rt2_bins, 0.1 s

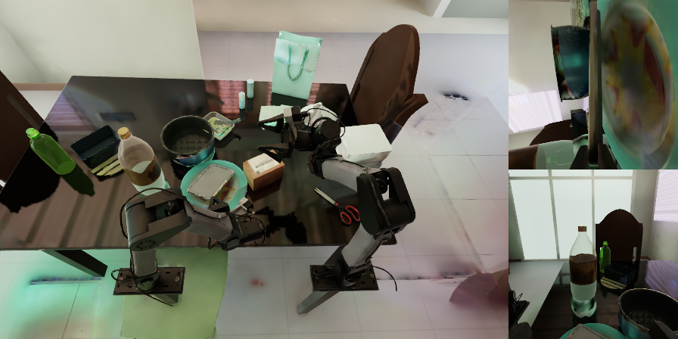R 331 -44 316, 4 99 14, 100 -4 -1, 92. L 245 115 77, 91 33 -25, -24 -7 -97, 9. Camera -193 4 897, 57 -3 -82, -2 -100 2

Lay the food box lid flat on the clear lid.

0 128 128 128 128 128 128 1 128 128 126 127 131 128 198
